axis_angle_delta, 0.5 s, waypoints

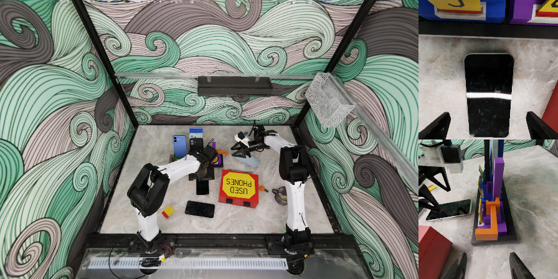R 447 -82 98, -8 92 -38, 98 1 -18, 47. L 306 94 60, 21 -1 -98, 5 -100 2, 86. Camera -120 60 894, 64 0 -77, 0 -100 1

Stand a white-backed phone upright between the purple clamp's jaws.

right gripper: 4.7
left position: 0.4 -0.2 -3.1; rotation: -0.72 -0.70 0.01 0.6; gripper: 8.7
